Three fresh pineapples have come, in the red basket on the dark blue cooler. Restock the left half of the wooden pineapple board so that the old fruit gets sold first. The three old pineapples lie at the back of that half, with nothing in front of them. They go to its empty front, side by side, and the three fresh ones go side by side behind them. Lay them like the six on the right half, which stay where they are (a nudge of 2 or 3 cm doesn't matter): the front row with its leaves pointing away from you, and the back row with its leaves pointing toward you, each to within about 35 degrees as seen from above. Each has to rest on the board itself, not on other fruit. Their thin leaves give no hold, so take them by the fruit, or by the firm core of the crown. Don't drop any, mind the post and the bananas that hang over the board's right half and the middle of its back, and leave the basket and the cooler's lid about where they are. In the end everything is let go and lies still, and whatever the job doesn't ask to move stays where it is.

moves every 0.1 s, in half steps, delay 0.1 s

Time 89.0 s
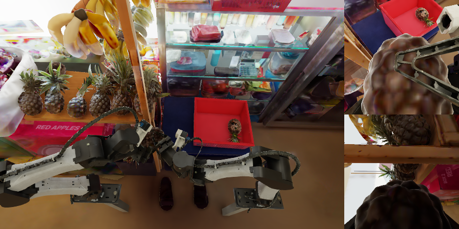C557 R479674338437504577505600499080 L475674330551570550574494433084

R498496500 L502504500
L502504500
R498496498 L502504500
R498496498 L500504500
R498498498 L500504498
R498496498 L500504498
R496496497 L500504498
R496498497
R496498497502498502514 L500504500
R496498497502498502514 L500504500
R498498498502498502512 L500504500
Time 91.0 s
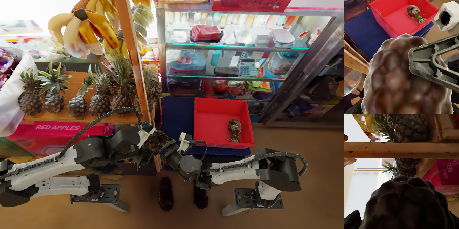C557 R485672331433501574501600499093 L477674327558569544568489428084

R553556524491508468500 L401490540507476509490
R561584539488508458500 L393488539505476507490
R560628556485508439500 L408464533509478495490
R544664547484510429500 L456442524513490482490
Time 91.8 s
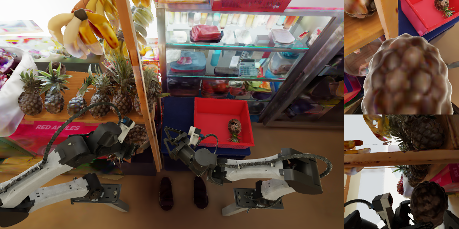C557 R492663335431498572495600498093 L456678333541576550581496441084

R524646516487512439500 L519444511515502480490
R536654532483510435500 L492436525516494476490
R546652545482506431500 L467428542516484472490
R542630543483504439500 L466434541514482476490
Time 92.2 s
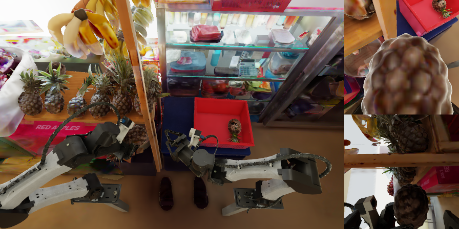C557 R495674338433510574508600495093 L454675335543573553582492443084

R543616537483500441500 L459440542513482480490
R546612533480494442500 L460446540511484479490
R555614537479494438500 L447446547509480479490
R552600528482494445500 L462448535511486481490
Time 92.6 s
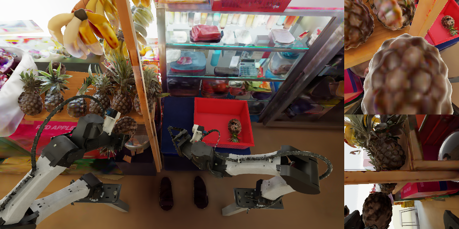C557 R500683347437523574523597489093 L443670342538569561590488458084

R551598522480492446500 L467446531513490482490
R557598523478492444500 L465450531513490480490
R566604532474492442500 L449448541513482478490
R554586518479494450500 L467450531515490484490
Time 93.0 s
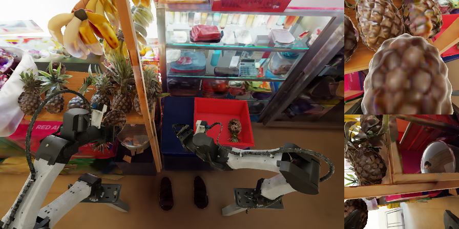C557 R505690353439535572535592485093 L434668347534567566594483469084

R552582516477492450500 L473446530515494482490
R556584520475492448500 L472448536515494478490
R566590530474492446500 L455446544516486476490
R576600534472492443500 L446446551515482478490
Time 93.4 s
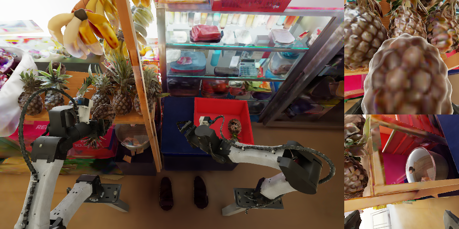C557 R513696361445547569548585480093 L422664352527564573596477485084

R575610523468490441500 L452438553517486478490
R576610519466488440500 L451430555521488479490
R558590503471490451500 L473436545522498485490
R563586501469490453500 L477432545522500487490
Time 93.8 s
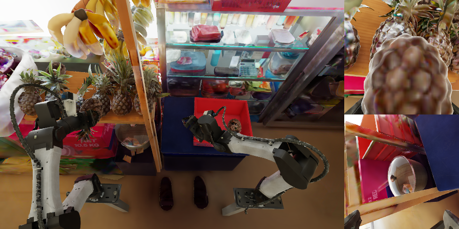C557 R521704369453561564562574475093 L410662358519563575595469501084

R568588504467490453500 L475426549520500489490
R577592513465492450500 L463418559518498489490
R572584503468494455500 L466430550518498490490
R572586495466492455500 L470434550515500492490
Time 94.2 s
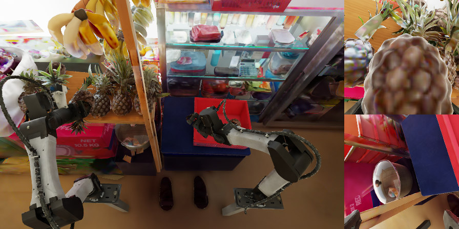C557 R528711376461570560571564472093 L403656365516560578594466507084

R575584497464490454500 L474434553513502494490
R582588506463490452500 L468426564513500494490
R577580497464492456500 L476438551511500494490
R578580489464490456500 L477446549509500495490
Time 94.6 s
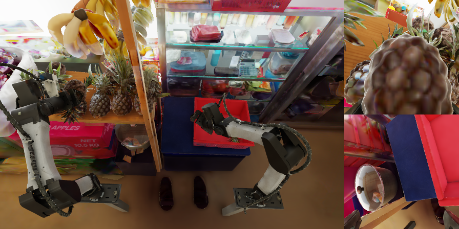C557 R535716381469577555579554470093 L397650373514559579594466509084

R581580488462490456500 L474450553507500497490
R588584495460490454500 L464446565507498497490
R581574488461492460500 L470454554506498499490
R582574482460492458500 L468464554504498501490
